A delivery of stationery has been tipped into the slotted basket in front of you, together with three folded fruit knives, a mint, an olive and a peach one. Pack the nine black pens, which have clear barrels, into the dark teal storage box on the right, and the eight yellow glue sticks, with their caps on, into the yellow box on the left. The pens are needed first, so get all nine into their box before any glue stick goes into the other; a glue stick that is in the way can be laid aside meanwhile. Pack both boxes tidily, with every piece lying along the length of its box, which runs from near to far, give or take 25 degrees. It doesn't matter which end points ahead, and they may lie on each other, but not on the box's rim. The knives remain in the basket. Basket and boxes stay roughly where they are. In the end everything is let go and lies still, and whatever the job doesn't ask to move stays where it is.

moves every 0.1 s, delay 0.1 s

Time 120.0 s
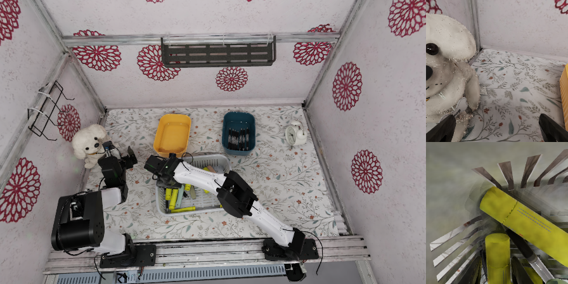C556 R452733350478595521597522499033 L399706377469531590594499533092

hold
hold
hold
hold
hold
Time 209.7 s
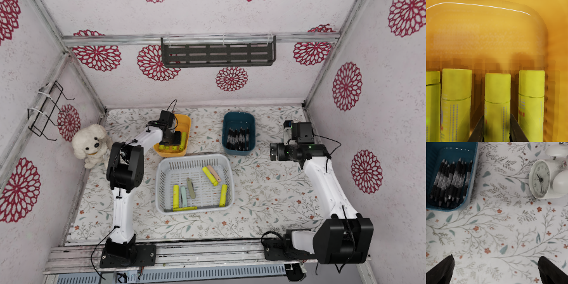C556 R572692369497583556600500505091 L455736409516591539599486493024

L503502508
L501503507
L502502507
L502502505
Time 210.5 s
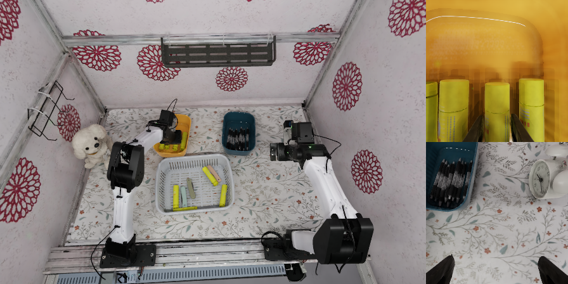C556 R572692369497583556600500505091 L456736411517590541599485492030

L500502499
L500502499
L500502499
L501502498
L500502498
L496497486494499502500
L492491473488499504500
L491472471488498505500
L490452471488497505500
L493435479494496504500
L498417492503494502500
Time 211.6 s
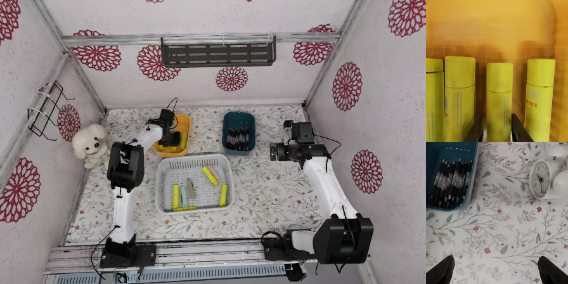C556 R572692369497583556600500505091 L454735406512595530599489494030

L501418478505493503500
L503423460504492503500
L507438434499492504500
L507454418496492505500
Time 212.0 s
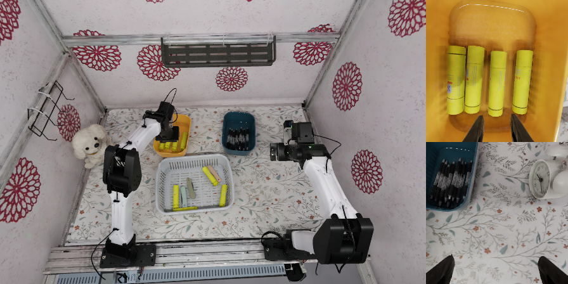C556 R572692369497583556600500505091 L454719400507595530600493498030

L506467412494491506500
L504473413494490506500
L503475416496489506504
L502477417497488505500
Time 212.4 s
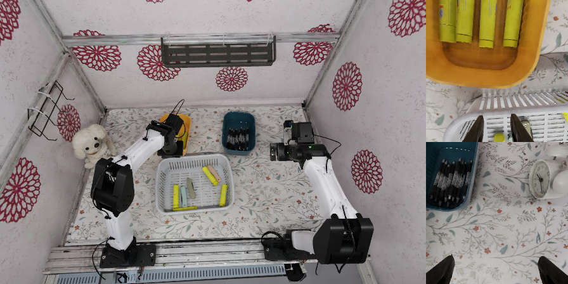C556 R572692369497583556600500505091 L459714373499598521600501502031

L501481418497489505500
L501485419497490505500
L499490427497492505500
L497493434497494505500
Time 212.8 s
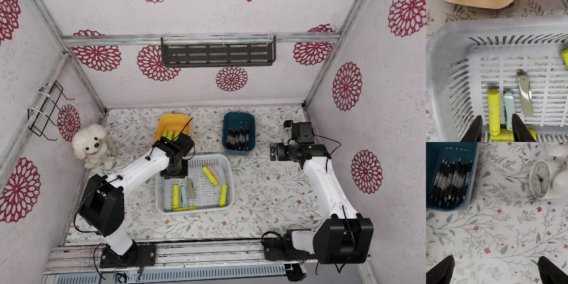C556 R572692369497583556600500505091 L464714348492599515600507505033

L494492451498494503500
L493490463500495502500
L493488476501495501500
L492487484502496500500
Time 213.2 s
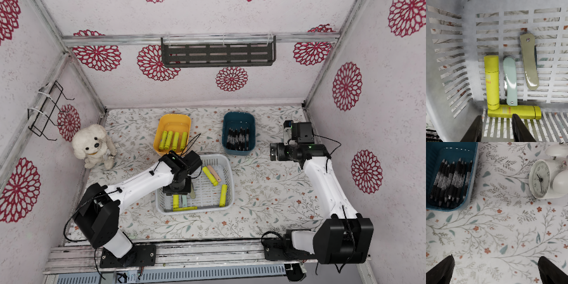C556 R572692369497583556600500505091 L466716334488599510599512505033

L492486489502496500500
L491486491502497500500
L492485492502498500500
L492485492502498500500
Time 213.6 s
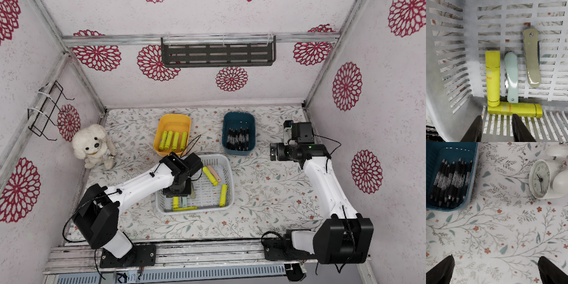C556 R572692369497583556600500505091 L466716333487599509599512507033

L492485492503498500500
L493487494503498500500
L494492496
L496497498
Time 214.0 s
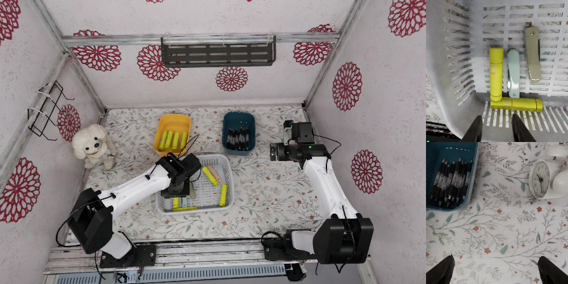C556 R572692369497583556600500505091 L465713331487599511599512508033

L498501499
hold
hold
hold
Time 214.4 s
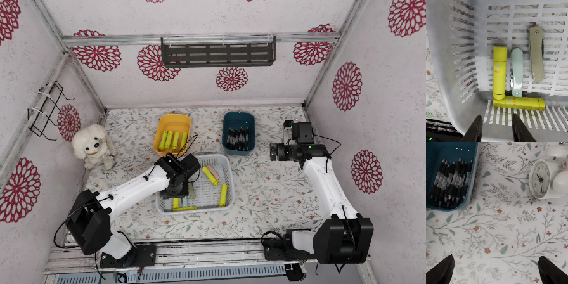C556 R572692369497583556600500505091 L463712331486598511599513509033

hold
L505509508505501497500
L508518516511501496500
L506530515512501497500
L505534513512502497500
L505531511510502497500
